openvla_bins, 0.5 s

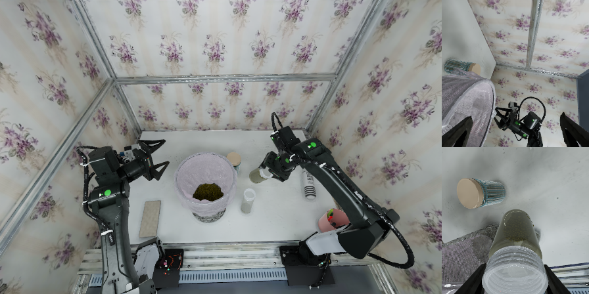R 190 98 732, -26 36 89, 81 59 0, 57. L -203 22 634, 63 -44 64, 3 -80 -59, 93. Camera 878, 0 -64 -77

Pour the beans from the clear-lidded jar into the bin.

112 89 103 155 107 141 108 128 128 128 128 128 128 255
